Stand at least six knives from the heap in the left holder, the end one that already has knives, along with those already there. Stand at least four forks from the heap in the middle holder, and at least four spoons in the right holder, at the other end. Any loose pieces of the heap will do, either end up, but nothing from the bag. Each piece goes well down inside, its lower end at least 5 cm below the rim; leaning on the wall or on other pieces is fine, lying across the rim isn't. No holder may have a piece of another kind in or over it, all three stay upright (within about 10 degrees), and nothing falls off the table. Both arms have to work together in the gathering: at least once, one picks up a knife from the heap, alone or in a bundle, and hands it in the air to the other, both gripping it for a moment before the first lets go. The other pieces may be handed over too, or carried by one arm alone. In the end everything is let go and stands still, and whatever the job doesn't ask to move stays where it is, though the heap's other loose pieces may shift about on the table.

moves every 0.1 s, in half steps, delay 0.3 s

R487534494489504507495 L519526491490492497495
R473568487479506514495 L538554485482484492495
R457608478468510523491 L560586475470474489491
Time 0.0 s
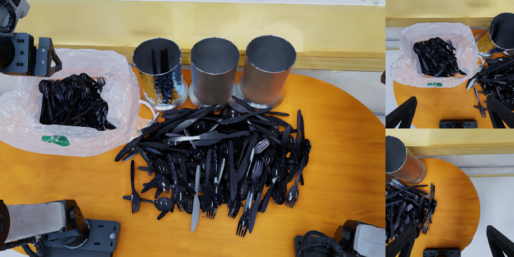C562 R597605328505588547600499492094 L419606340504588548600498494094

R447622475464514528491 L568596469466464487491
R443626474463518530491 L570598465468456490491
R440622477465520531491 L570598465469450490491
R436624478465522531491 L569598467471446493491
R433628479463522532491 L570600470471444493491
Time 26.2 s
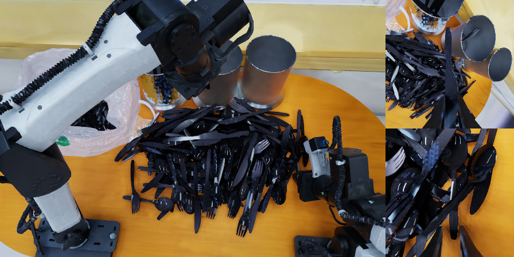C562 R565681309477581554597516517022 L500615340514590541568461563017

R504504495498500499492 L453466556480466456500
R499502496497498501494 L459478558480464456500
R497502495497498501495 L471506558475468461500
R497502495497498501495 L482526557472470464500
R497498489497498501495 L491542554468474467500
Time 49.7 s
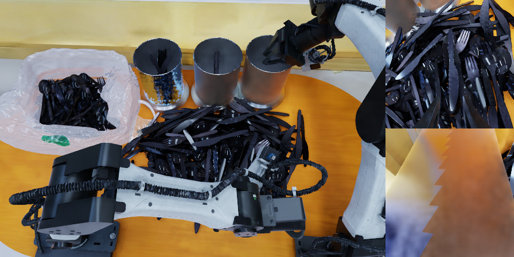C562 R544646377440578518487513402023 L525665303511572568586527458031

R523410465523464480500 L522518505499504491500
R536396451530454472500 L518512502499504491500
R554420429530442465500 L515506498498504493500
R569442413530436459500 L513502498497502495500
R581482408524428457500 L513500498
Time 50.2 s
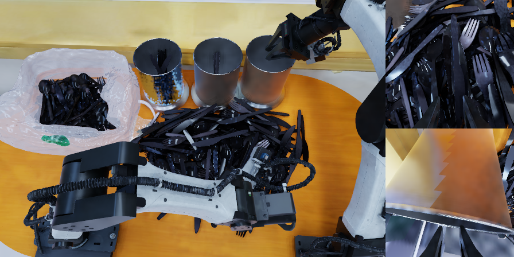C562 R545638375441579517498519402023 L524673307510572568587528459031

R585514409520422458500 L514498496
R584560413511418459500 L514498496497502495495
R580590418506414462500 L514498496497502495495
R573608435504410466500 L511496497497502495491
R568610450508408469500 L509498497497502497491
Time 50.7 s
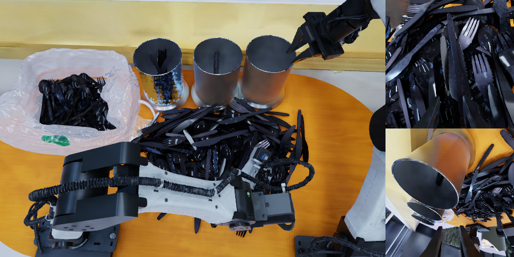C562 R556631361452587509539531413023 L524674307510572569587527458031

R561614467510408474500 L507498498499502497491
R558622483512406476500 L505496497498500499491
R554620496513414479500 L503496499498500499492
R549622503508420482500 L503496499500500500494
R539594510505444485500 L500488500500500500495
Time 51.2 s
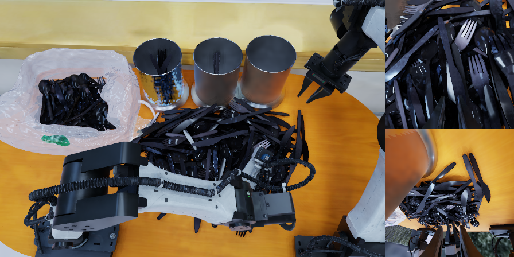C562 R566651347466593484580520444023 L525674306512572568587525457016

R527562513506464489500 L500476500500500500495
R519534514505478491500 L498448499
R513524511504486493500 L497420501
R513522506502490492500 L491396501
R513522506500494492500 L485378500
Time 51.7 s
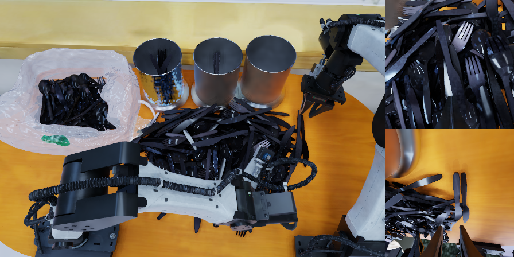C562 R571666346478595478596516475023 L527673306513573567587524457000

R510520503500496494500 L481398500
R506516502 L477428501
R503512499 L473460500
R501506498 L475474500502500507500
L481472500
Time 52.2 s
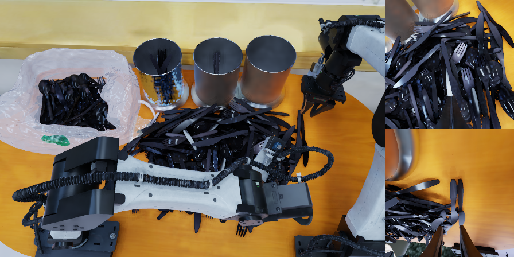C562 R573667347481596479597514480023 L530660306515573567587522457000

L483472501
L487472500
L493474502
L497484501
L499494502
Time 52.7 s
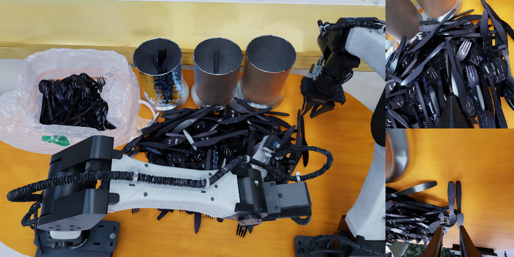C562 R574668347482596478597513480023 L527659306512573567586526457000

hold
hold
hold
R498518508498500493500 L508504515485494500524
R495538515497500484500 L514506529470490501524
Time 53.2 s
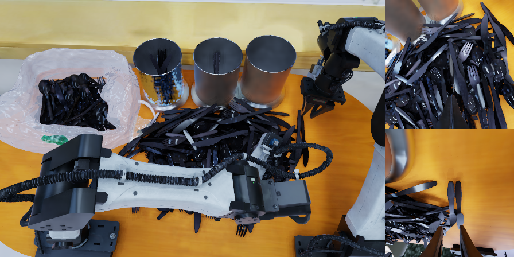C562 R574669347482596478597513480023 L526656306513573567587525457000

R498556520495500482500 L520516544447484502516
R498560527500500481500 L517542545431484508500
R501544530504502487500 L512572535418488514500
R506532529507504490500 L505584523412492514500
R505520525507504492500 L505582512408494511500
R504516520504504493500 L505576506406494506500
